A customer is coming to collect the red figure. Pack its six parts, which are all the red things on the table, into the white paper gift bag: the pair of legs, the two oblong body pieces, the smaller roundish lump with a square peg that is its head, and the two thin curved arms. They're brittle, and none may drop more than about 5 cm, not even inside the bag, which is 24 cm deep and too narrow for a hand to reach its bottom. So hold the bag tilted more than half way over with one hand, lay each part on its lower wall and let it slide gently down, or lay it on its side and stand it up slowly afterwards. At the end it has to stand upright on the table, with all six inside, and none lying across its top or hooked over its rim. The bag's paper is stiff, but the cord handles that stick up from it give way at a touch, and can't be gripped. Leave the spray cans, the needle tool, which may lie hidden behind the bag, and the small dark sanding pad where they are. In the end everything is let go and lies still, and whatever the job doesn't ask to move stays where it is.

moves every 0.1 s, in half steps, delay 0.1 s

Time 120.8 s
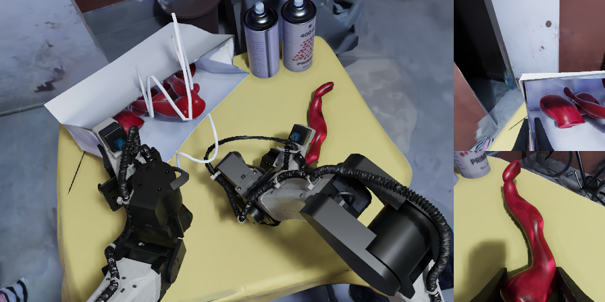C564 R511715349545555571585498447051 L428662335433511574575515565006

R496482497498500502494
R495460493498500502504
R488422488
R485384481
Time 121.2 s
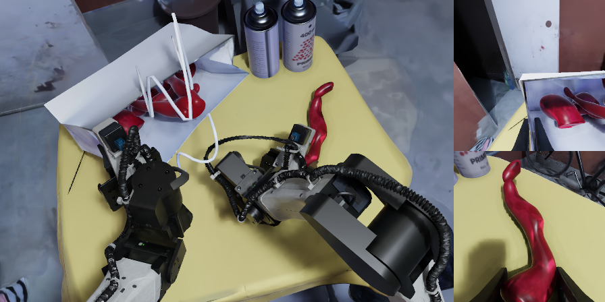C564 R511714348545555570585497447051 L428662335433511574575515565006

R486388487
R487410493509502504500
R493446493508502502500
R497464493506502499500
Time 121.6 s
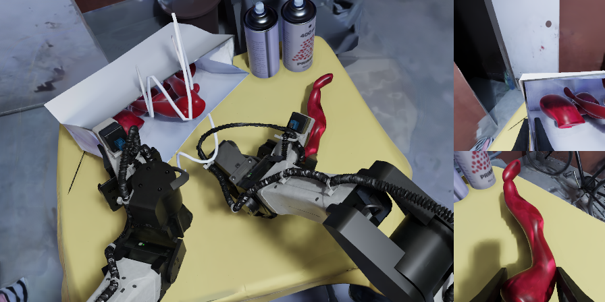C564 R510704347545558568585497447051 L428662335433511574575515565006

R494464497508502502500
R490462498510500502500
R489462502512500502500
R493464505512502502500
